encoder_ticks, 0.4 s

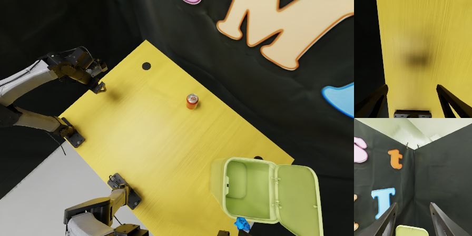R joints -44 95 138 -16 0 -1, 289 -518 701, 64 -63 44, -70 -72 -1, 60. L joints 2 88 74 -65 1 -1, 306 245 141, 16 0 -99, 5 -100 0, 91. Camera 313 -319 898, 18 17 -97, 67 -74 0
1546,3131,3616,1867,2048,2042,60,2076,3052,2885,1306,2057,2042,91

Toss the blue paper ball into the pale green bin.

1550,2985,3456,1539,2055,2044,92,2076,3052,2885,1306,2057,2042,92
